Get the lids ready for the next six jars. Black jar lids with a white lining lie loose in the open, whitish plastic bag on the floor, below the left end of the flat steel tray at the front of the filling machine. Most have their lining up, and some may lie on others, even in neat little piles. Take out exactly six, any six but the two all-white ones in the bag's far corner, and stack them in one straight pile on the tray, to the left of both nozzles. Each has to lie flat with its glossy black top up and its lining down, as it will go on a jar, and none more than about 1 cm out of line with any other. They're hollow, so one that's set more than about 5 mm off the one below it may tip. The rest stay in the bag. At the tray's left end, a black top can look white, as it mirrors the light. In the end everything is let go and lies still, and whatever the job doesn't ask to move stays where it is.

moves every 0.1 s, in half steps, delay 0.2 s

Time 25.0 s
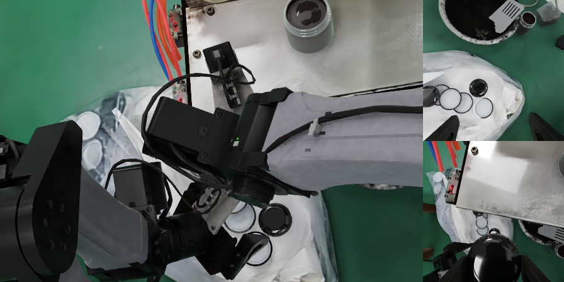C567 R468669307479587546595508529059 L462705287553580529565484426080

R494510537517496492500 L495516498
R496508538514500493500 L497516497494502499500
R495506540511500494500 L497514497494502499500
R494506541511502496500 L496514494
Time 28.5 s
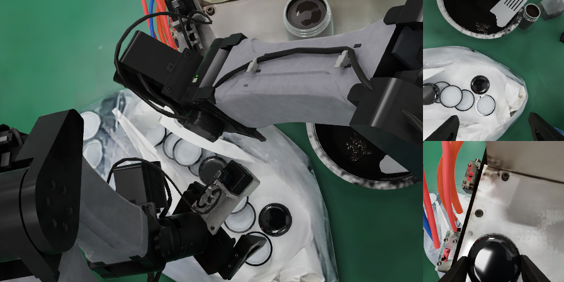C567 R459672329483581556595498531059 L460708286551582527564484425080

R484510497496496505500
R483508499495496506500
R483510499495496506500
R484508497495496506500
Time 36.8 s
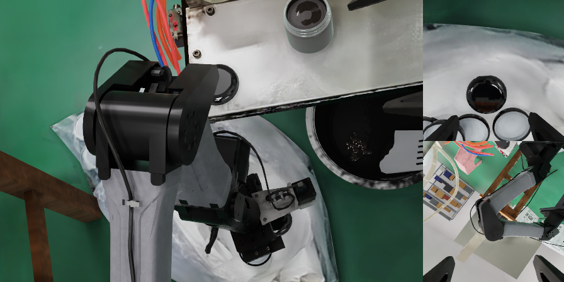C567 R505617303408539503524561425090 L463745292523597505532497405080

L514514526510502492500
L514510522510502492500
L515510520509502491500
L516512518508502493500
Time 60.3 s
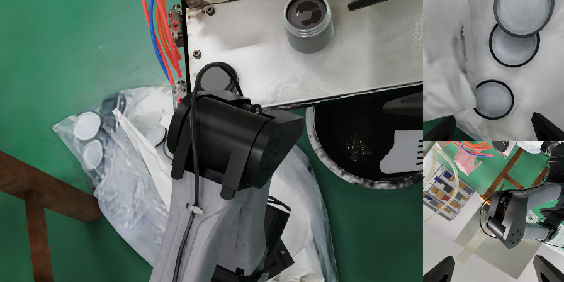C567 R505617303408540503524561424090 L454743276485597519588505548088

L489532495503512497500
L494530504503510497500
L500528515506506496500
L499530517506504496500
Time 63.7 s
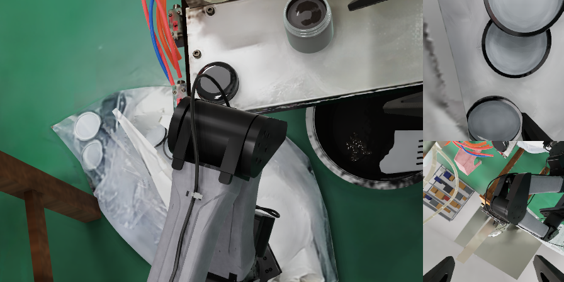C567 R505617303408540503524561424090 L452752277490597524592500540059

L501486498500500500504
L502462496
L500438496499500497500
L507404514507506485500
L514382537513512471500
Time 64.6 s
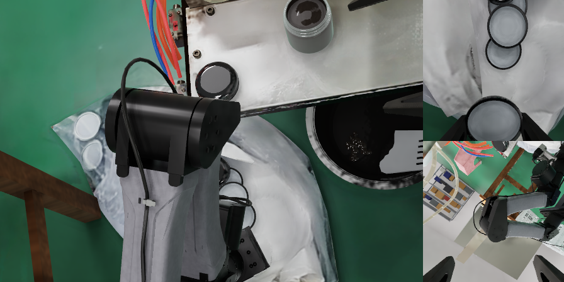C567 R505617303408540503524561424090 L452733279501596528591488540059

L554364527521532459500
L558368513516532459500
L563370502517530457500
L564370498517528457500
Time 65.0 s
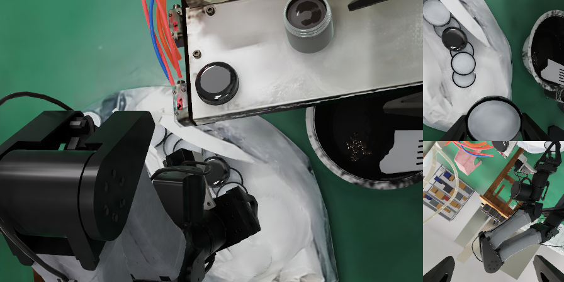C567 R505617303408540503524561424090 L458709292523586545589463526059

L568370491518526455500
L570370486518526455500
L570370481519524454500
L571370479521522453500
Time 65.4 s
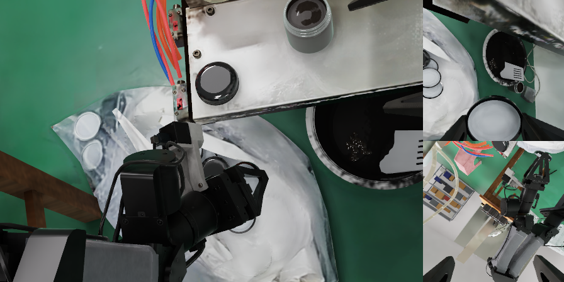C567 R505617303408540503524561424090 L466687297545572553582443508059

L572368478523522453500
L572364478525522454500
L571356479530522454500
L567352482531522455500
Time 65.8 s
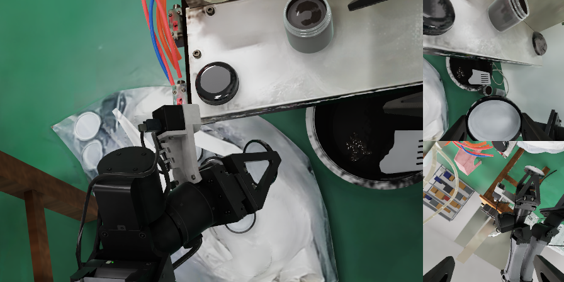C567 R505617303408540503524561424090 L475666297562552559568427493059

L560344488535520457500
L557332495541518457500
L554316507549518459500
L539348511543514467500
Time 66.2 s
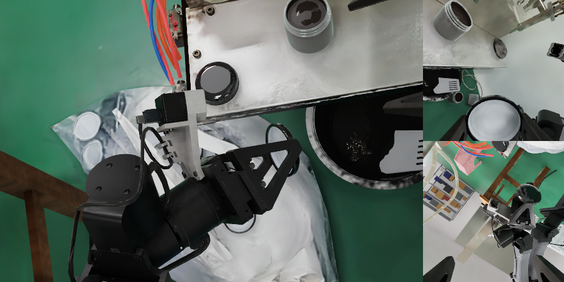C567 R505617303408540503524561424090 L485646295576529558549416478059

L536334516550512468500
L542350519552512473500
L551352523555512476500
L541378521549508483500
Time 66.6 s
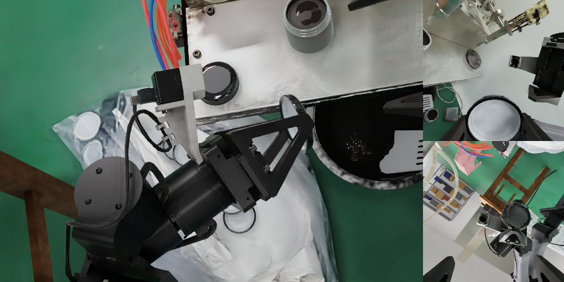C567 R505617303408540503524561424090 L489633298580513558538413467059

L528400515542502486500
L517420510534498489500
L514432508528496491500
L509436509526496492500
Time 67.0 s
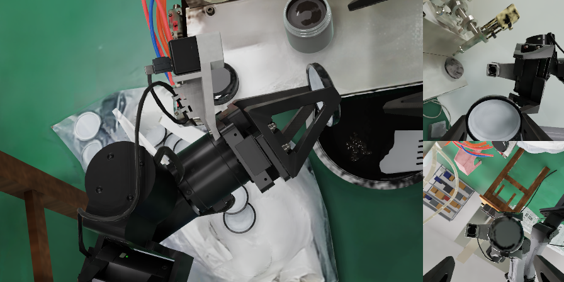C567 R505617303408540503524561424090 L497624300585501553530416455059

L503438508525494494500
L501440507525496494500
L500442504523496493500
L500442504523496493500
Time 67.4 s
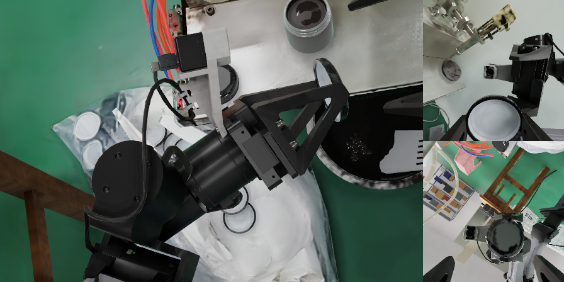C567 R505617303408540503524561424090 L498623301584500554530416454059

L500442504523496493500
L501450503520498494500
L500462500515498496500
L499478497510500498500
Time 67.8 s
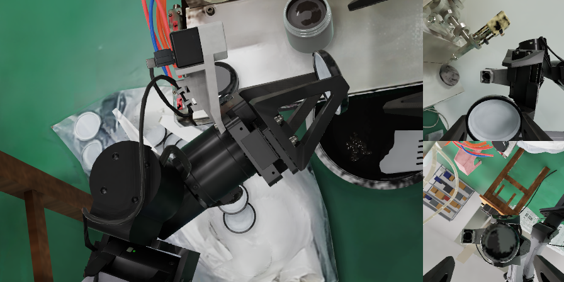C567 R505617303408540503524561424090 L498619301584496555529418450059

L499488497
L499494497
hold
hold
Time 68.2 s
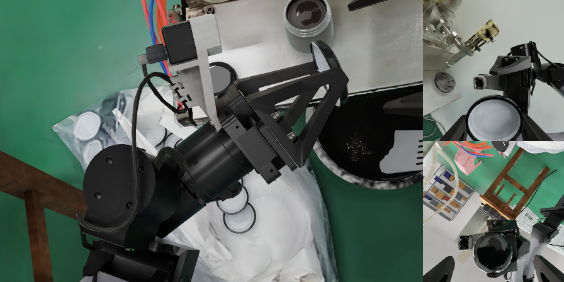C567 R505617303408540503524561424090 L498616301583492555528420446059

hold
L500504500
L500504500
L500504500
L500504500
L500504500
L500504500
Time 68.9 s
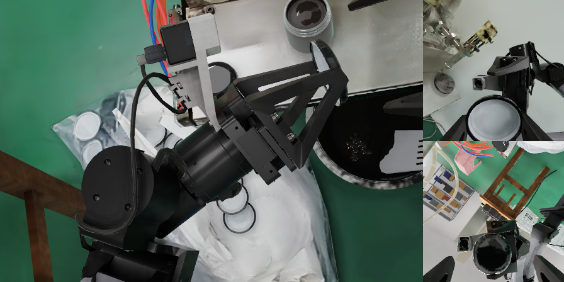C567 R505617303408540503524561424090 L498615301583491555528421445059

R495498498 L500504500
R488498497 L502504501
R479496493501498498500 L502504501
R471494491505496498500 L502504501
R473494497508498497500 L500504500
R478496501508502497500 L500506500
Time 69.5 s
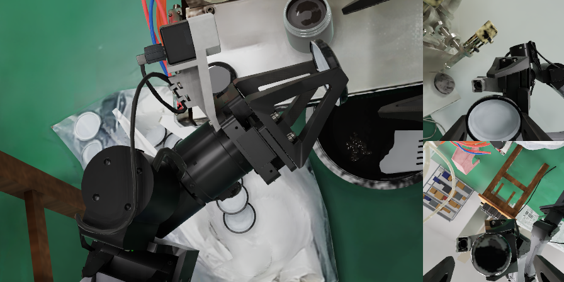C567 R503617301408540500525558423090 L498615301583491555528421445059

R482498505508504497500 L500506500
R482498505510504498500 L500506500
R482498505510504498500 L503506499
R482498505512504499500 L503506499
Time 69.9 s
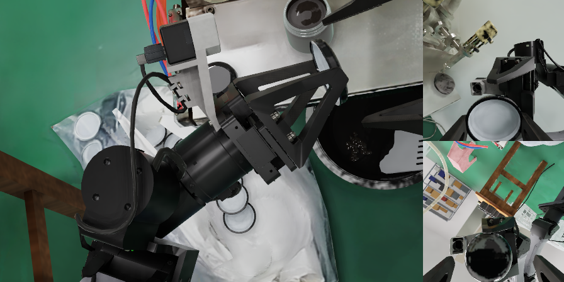C567 R500616300409541499527558423090 L498615301583491555528421445059

R484496506511504500500 L500506500
R490496508511504500500 L499506502
R493496510511504500500 L500506500
R495496511511502500500 L503504499
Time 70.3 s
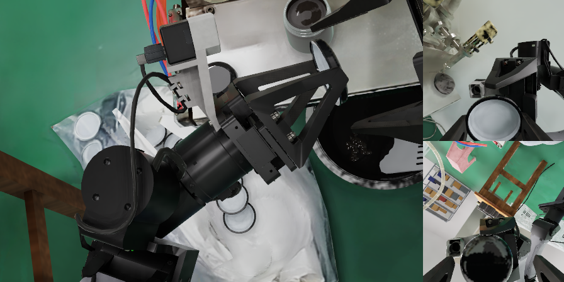C567 R498617299409541499527557423090 L498615301583491555528421445059

R496496509512502499500 L500504500
R495496506512502499500 L500504500
R495496506511502500500
R497496507509502500500
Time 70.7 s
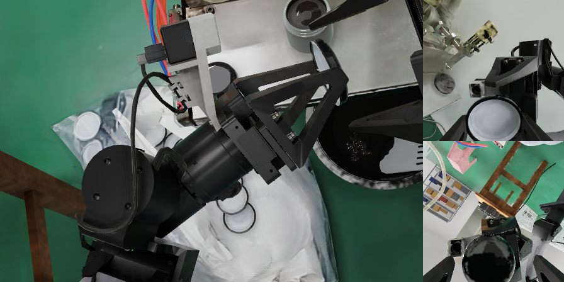C567 R497617299409542500527557423090 L498615301583492555528421445059

R499498506506500501500
R500500504
hold
hold
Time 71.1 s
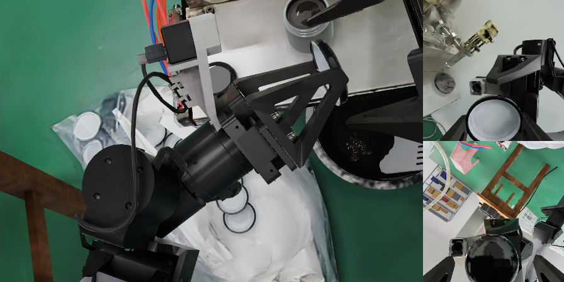C567 R497616300409541502526560424090 L498615301583492555528421446059

R499500502502500501494
R500500500502500501494
R500500500500500500488
R500502500500500500488
R501502498500500500488
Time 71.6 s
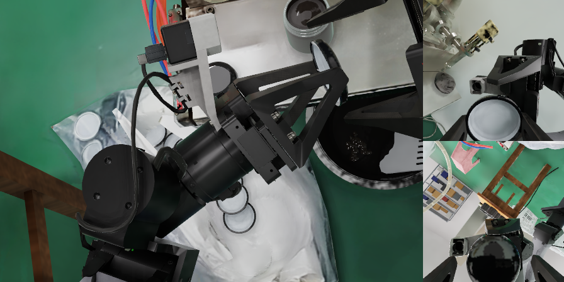C567 R497616300409541502526561425081 L498615301583492555528421446059

R501502498500500500488
R500502500500500500488
R500500500500500500488
R500500500500500500488
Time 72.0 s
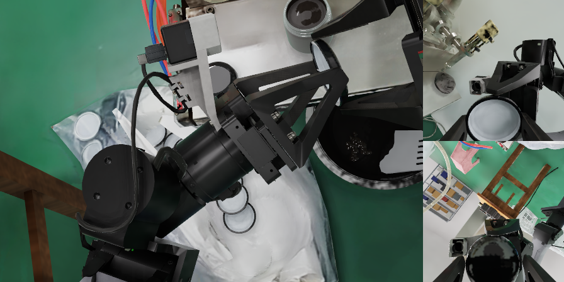C567 R497616300409541502526561425064 L498615301583492555528421446059

R501500498500500500488
R501500498500500500488
R501500498500500500494
R501500498500500500494
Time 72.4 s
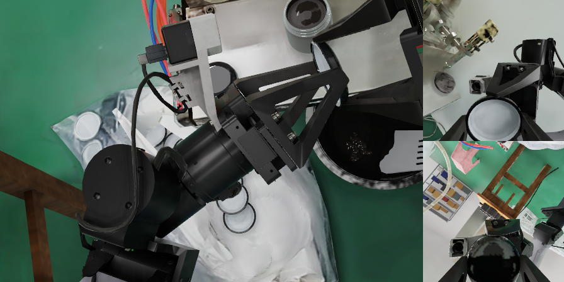C567 R497616300409541502526561425058 L498616301584492554528421446059

R501500498500500500494 L500500500500498500523
R501500498500500500504 L500500500500498500523
L497500501500498500515
hold
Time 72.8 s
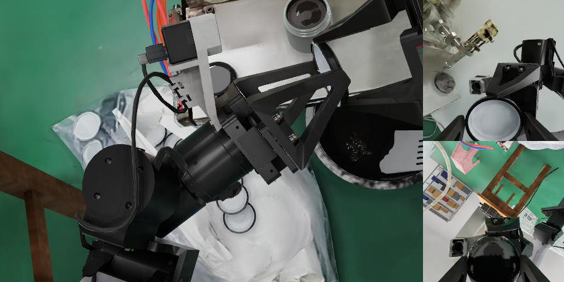C567 R497616300409541502526561425058 L498616301584492554528421446081

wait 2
R507500503 L493500497
R515500507 L484500493
R519502506508496493500 L461502485497498501500
R517504506513490486500 L440508477497498503500
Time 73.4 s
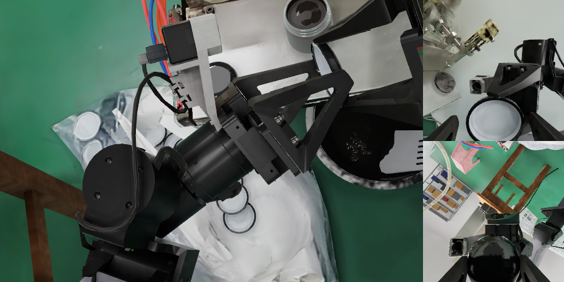C567 R497616300409541502526561426058 L498616301584492554528421446081

R508506501518486480500 L439538484487494509500
R500508504524486476500 L454570490478494514500
R499512502524488476500 L471586496472496518500
R491518500524488476500 L468598503471492520500
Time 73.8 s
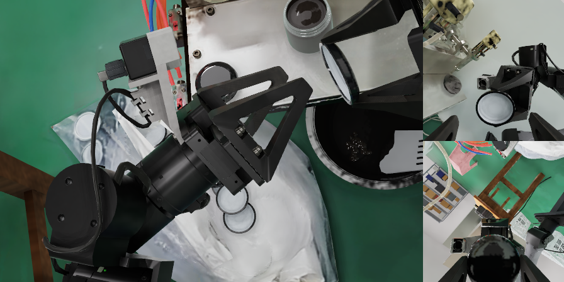C567 R499618301412548502534565432058 L488617300580495560533421449081

R486522502525488474500 L463596503473490521500
R483522503525488474500 L459596503475488522500
R481522509528490473500 L455598502474488523500
R478520514529492474500 L453600501474488523500
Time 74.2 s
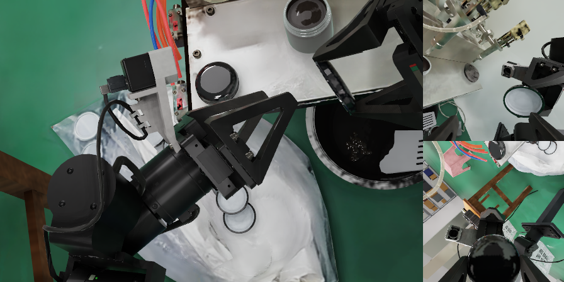C567 R497622299417556501545568442058 L484628301577509564542418461081

R477518518531492475500 L451602502472488523500
R472518523533492475500 L451606497472488523500
R471516526534492478500 L449604497472486523500
R470516528536492479500 L448602494474486523500
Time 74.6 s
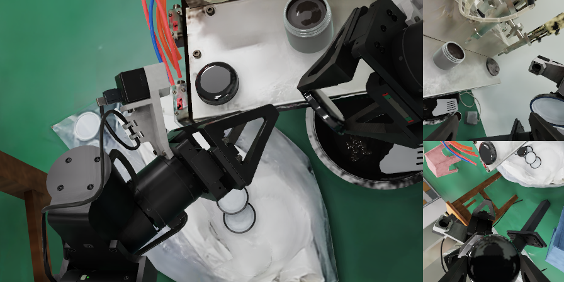C567 R494627297426567501559566453058 L477641302570524567554420473081

R477504531528496486500 L460574495481490518500
R477504531529496485500 L459574493481488518500
R473506530532494484500 L455578493480488520500
R466512526532492482500 L447592491477484522500
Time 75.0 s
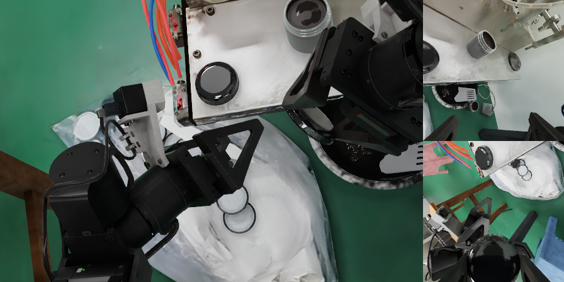C567 R491632297433574504569563464058 L470653302563539567562423486081

R472504527527494488500 L458574490481488518500
R474504532528496486500 L459572488483488519500
R473506532531494485500 L456574491482486520500
R466512526532492482500 L446590489477482522500
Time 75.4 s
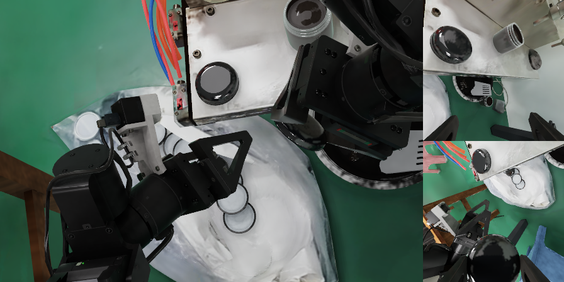C567 R489636297440580508576560475058 L464663302555550567570428496081

R472506527528494486500 L458568490484486517500
R472504529530496487500 L457564494487486518500
R470506532531494485500 L455564497491486520500
R464512530532492482500 L449578497487484523500
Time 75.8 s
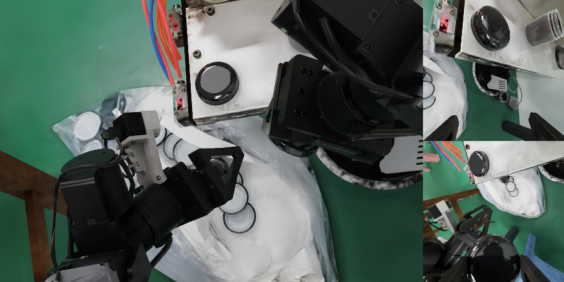C567 R486641297447584512583554485058 L459675300546563563575435509081

R471506531527496488500 L458558496492488518500
R466510531533494484500 L458550501494488519500
R462518531539490478500 L457550503495488520500
R452534529544484471500 L457562498491486520500
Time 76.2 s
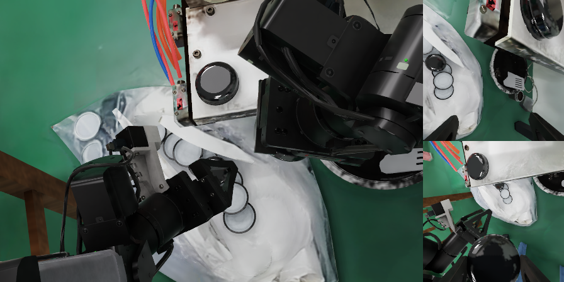C567 R483645297454587518588547495058 L453686298537572559580443519081

R449538534545484468500 L456562500490484522500
R450534543549484469500 L456552504493486521500
R445532550551484470500 L458546510495486520500
R443532558551484470500 L462540511497488516500
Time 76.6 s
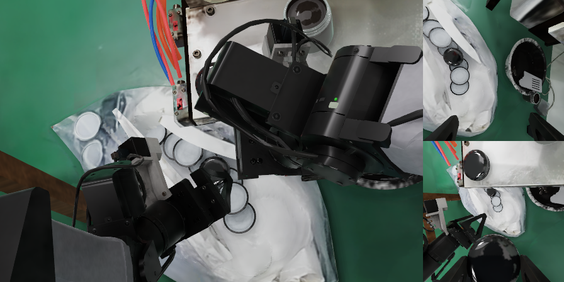C567 R478653297466590526594532512058 L449696295528580554583452528081

R443530562547486473500 L466532517500488515500
R454518558540490481500 L470518522503490512500
R462508560533492484500 L476512520504492511500
R467502558529494489500 L479510517503494508500
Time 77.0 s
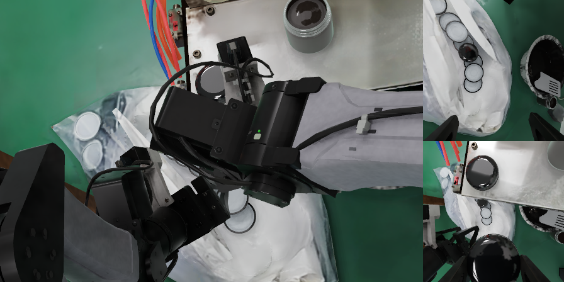C567 R471663302478589540595511528058 L445704294519584550585460534081

R468502556525494489500 L483512512502494505500
R475504550522496490500 L484512510502494505500
R479504546519498491500 L484510510502494505500
R481500542517500492500 L486506511502496505500
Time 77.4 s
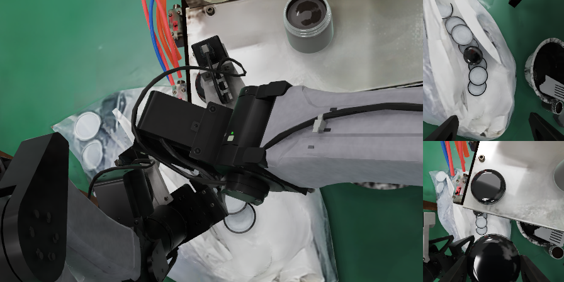C567 R467665307480586546594504534058 L444705295517585550586462535081

R484498541515502496500 L488506512
R485498544512504497500 L489506510
R488500545512506499500 L488510508499496502500
R490502546510506498500 L489508506
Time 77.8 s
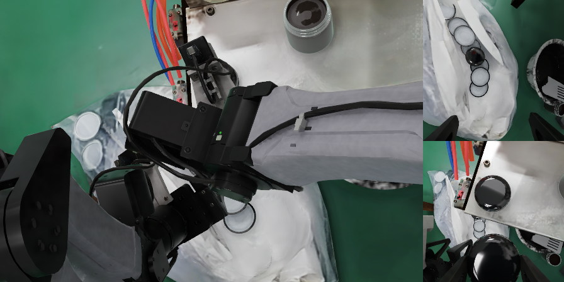C567 R466665309480585548593501537058 L443706295515585551586463535081

R491502540510506498500 L488508508
R491498533510506498500 L489508504
R489496528509506500500 L489508504
R492496527509506500500 L489506504
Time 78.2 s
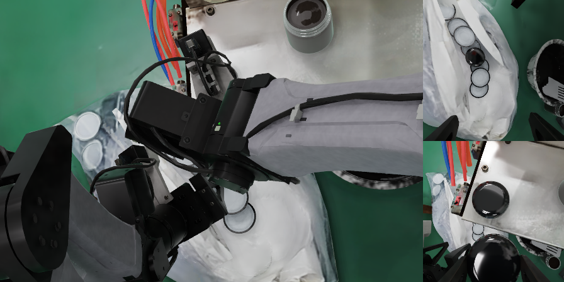C567 R465666311481585549593500536058 L443706295516585550586463535081

R492496527509506500500 L489504506
R493498525509506500500 L491504505
R496498523507506499500 L493502506
R500498515505504498500
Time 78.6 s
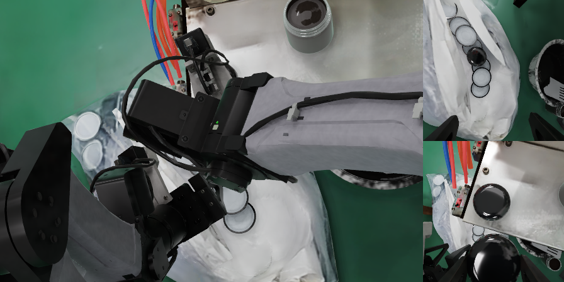C567 R465666312481584550593500536058 L442707296515585550586464536081

R500498509
hold
hold
hold
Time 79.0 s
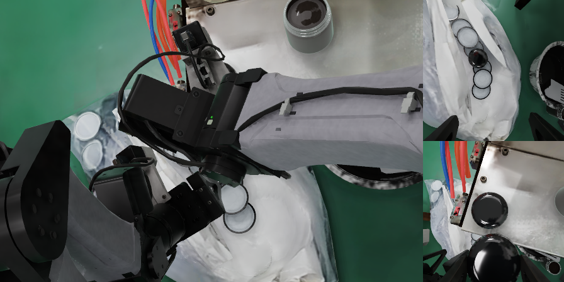C567 R464666314482583553594499534058 L442707296514585551586464537081

hold
R487500525
R476498548
R478498545
R483504538
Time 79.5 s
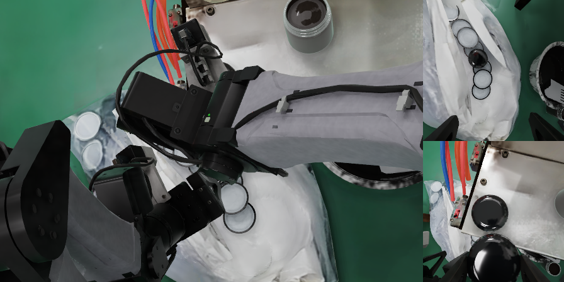C567 R463665317482583553594499534058 L442707296514585551586464537081

R483508528495494498500
R479510528495494498500
R482512525494494499500
R488512512492494499500
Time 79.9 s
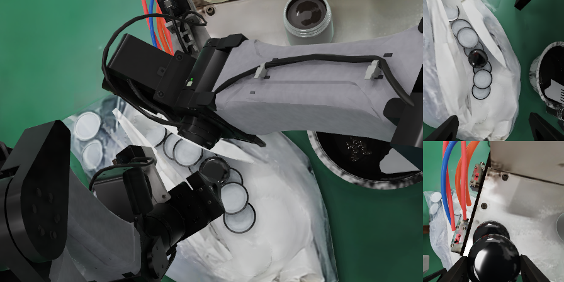C567 R459665326483581556595498532058 L442707296514585551586464537081

R490518498492492499500
R492524490491492500500
R492528488491494500500
R492528490490494502500
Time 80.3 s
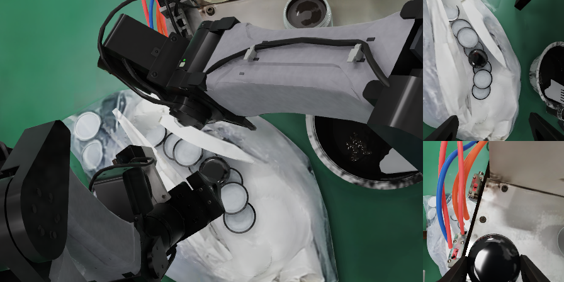C567 R458665330484581556595497532058 L442707296514585551586464537081

R493530490490496502500
R494530489492496503500
R494528489492496503500
R493524486492496503500
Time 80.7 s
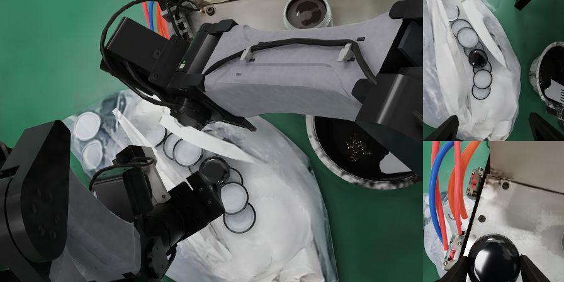C567 R458668331484582556595496532058 L442707296514585551586464537081

R496522485492496503500
R498522484492496503500
R498520484492496503500
R501520483490494502500
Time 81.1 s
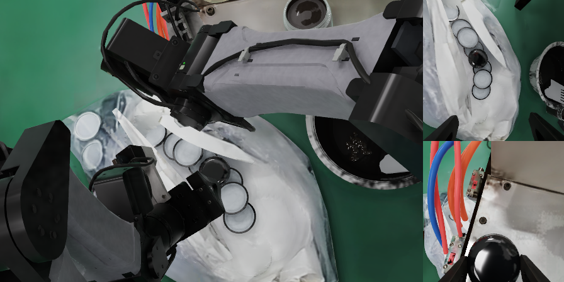C567 R457669331484581556595497532058 L442707296514585551586464537081

R503520484491496500500
R501514487494496499500
R501506494
R502502496
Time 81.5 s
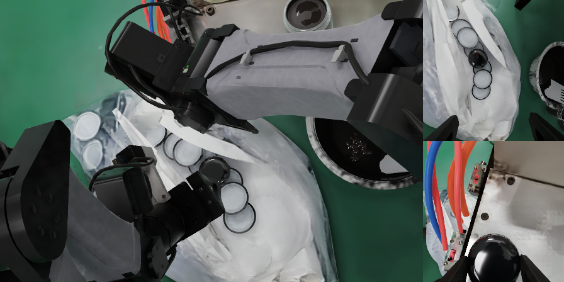C567 R457671330482583553594498534058 L442707296514585551586464537081

R501502498
hold
hold
hold
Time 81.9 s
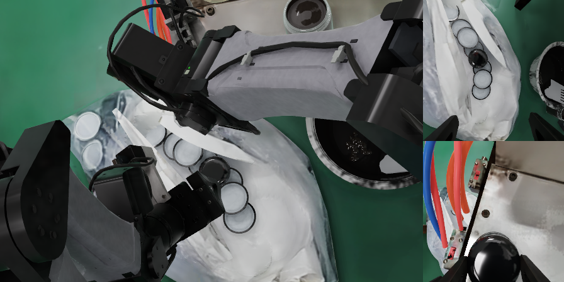C567 R457671329482583552594499535058 L442707296514585551586464537081

R500498500500500500522
R500498500500500500522
R500498500500500500514
hold
hold
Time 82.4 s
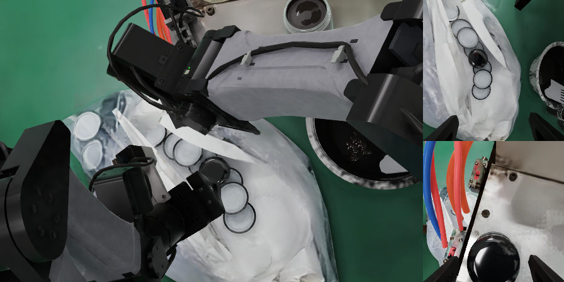C567 R457671329482583552594499535079 L442707296514585551586464537081

hold
R501492498 L503500499499498497500
R502486495 L504500500496494494500
R504468486 L510500502490488484500
R508450477 L516500503484484477500
R507448450494504504500 L522500499477478468500
R499446425487506509500 L531496494474476460500
R494452425487506509500 L532492492479480464500
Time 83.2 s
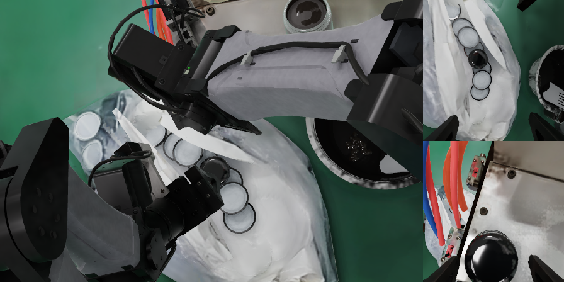C567 R458671328483584551594498535079 L442707298515586549583462542081

R502468413477512516500 L532486488479480460500
R513482407469518521500 L533484484476478456500
R517482424474518519500 L529482489480482462500
R520474421470520524500 L529476480477480459500
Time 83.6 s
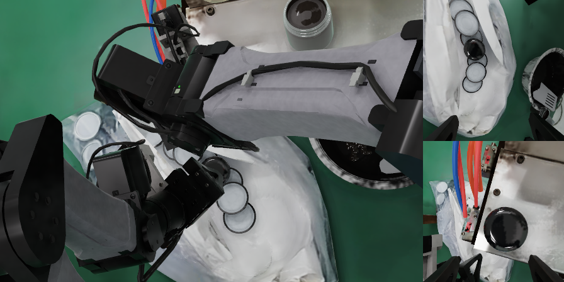C567 R457667318480586546594504533079 L444708298522588542572456554081

R523466420467522529500 L530472468473478457500
R536458415461524533500 L522498466473482477500
R538448416459526538500 L518528471478492499500
R540442421458526540505 L518554489485502519500
